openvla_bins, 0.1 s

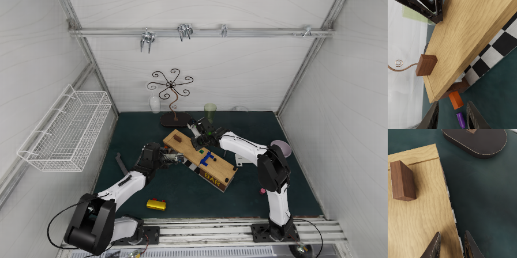R 8 67 942, -38 16 91, 79 -45 41, 29. L -127 123 891, 32 -21 92, 10 98 19, 34. Camera 887, 1 -65 -76

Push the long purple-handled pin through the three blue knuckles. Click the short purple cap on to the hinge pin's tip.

142 127 134 126 140 142 80 115 125 136 110 121 114 93
